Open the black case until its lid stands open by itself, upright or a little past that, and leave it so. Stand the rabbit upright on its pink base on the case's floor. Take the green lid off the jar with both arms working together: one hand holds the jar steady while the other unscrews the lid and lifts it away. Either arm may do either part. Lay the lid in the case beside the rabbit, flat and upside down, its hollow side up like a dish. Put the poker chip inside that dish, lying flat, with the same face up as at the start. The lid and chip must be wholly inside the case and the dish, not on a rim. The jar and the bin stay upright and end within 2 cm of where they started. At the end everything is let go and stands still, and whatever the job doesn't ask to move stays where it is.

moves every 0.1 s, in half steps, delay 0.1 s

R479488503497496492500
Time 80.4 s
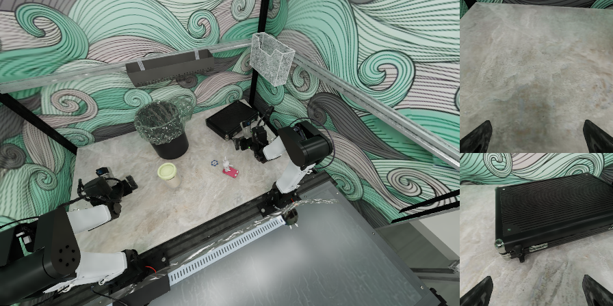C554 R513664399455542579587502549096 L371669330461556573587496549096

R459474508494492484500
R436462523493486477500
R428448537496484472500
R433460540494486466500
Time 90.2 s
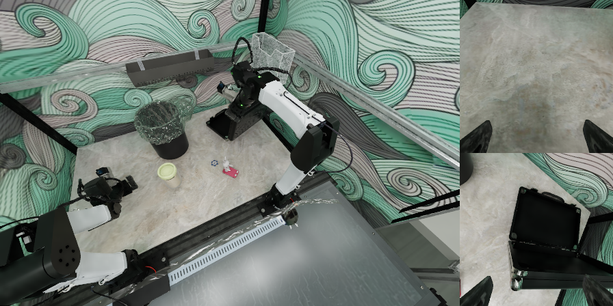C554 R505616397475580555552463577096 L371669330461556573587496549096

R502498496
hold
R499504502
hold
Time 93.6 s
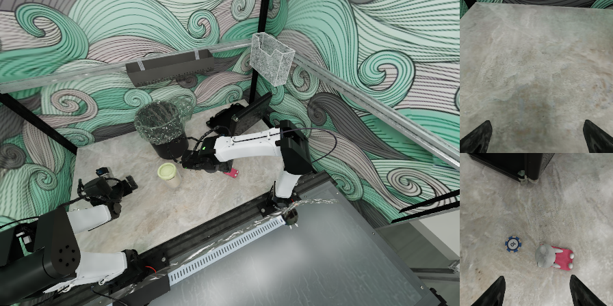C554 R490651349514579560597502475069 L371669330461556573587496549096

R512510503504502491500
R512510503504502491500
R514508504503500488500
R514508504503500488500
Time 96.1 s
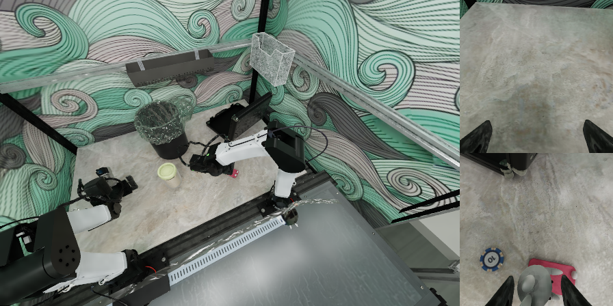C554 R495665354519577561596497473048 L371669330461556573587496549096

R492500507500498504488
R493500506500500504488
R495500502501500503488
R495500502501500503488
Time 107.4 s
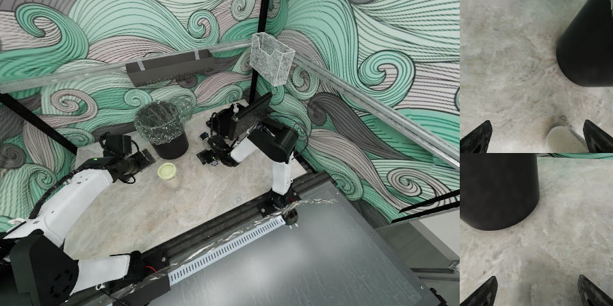C554 R462671376433553552566509575086 L403646340480584551577481561096

R460432411522458530500 L555482481466486478500
R460434411522458530500 L558482480464486477500
R461434407522456532509 L559482477464488479500
R462436405522456532509 L562482471461488480500
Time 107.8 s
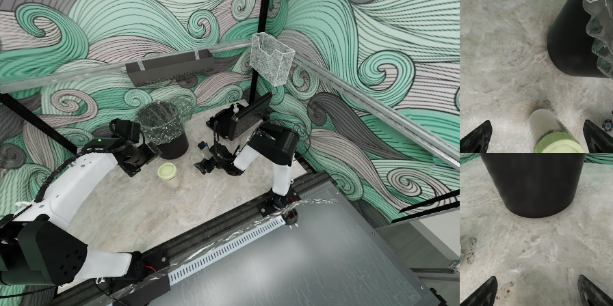C554 R459671362422547541551508586088 L412641342487591540572481567096

R465436404522456532505 L559484463460490482500
R467438405521456532500 L556484460460490482500
R474444433516466527500 L536494459466490487500
R478454439515470525500 L533496458467490489500
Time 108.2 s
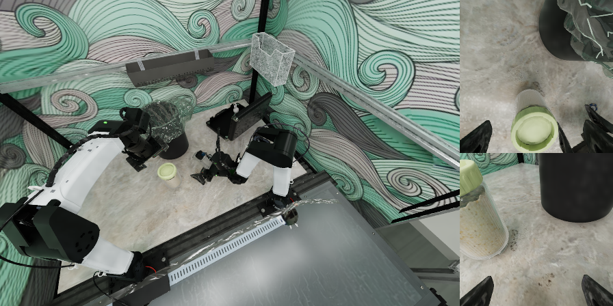C554 R456668348412538528532506594094 L422636342494596528568483571096

R480462442513472524500 L530498459468492492500
R483472437512470521500 L532494464471492491500
R484472449510474518500 L525496470475494493500
R479472464510480518500 L519504469477494494500
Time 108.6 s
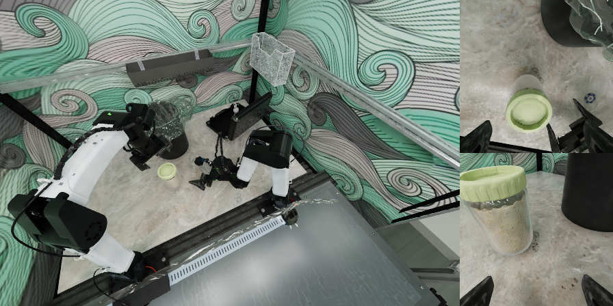C554 R454667340407532519521503598094 L427634340498598519565487574096

R475474473508484517500 L514508469479494497500
R474482475507486514500 L514510474481496498500
R472480478505488513500 L514508475483496499500
R469472481506488516500 L511508481484496497500
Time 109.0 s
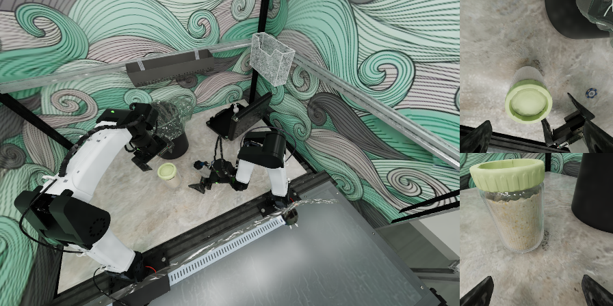C554 R453670337406531515516502599094 L429634338500599514564489576096

R468468483507490519500 L509508480484496497500
R468472483506490516500 L511508481484496497500
R472472485506490516500 L508506482485498500500
R476466491506492516500 L508504484487498500500
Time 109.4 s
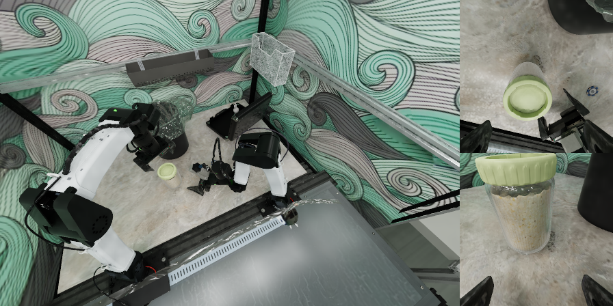C554 R451671335405530513514502599094 L431635337501599511563491577096

R479464493504492515500 L503504484488498501500
R481464493505492513500 L501504483491498500500
R481464493505492513500 L499504484491500500500
R484466492505494513500 L499504484491500500500
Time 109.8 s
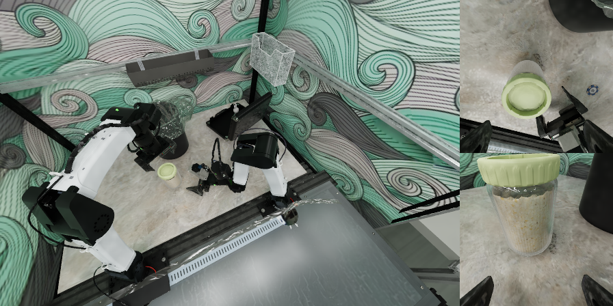C554 R450671334405528512513501599094 L431635337502599510562491578096

R487470494504494511500 L500504487491500500500
R492480494501496507500 L501504489493500501500
R495486496 L500502496
R496490498
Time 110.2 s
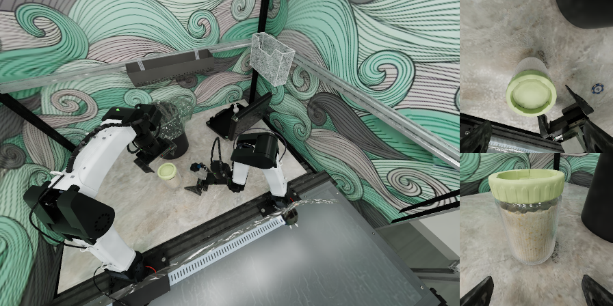C554 R449668334404524510510500599094 L431636335501600506562494578096

R498492499
R498492499
R500494500
R499494502
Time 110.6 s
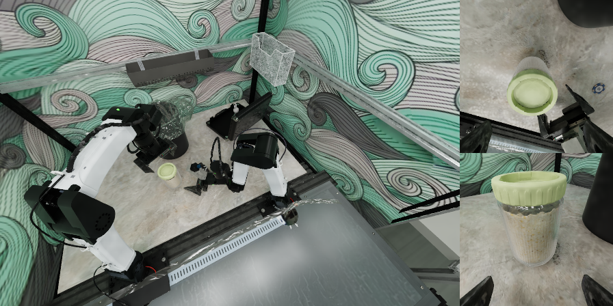C554 R448668333403524509510500600094 L431635335501600506562495578096

R499494502
R501496503
hold
hold
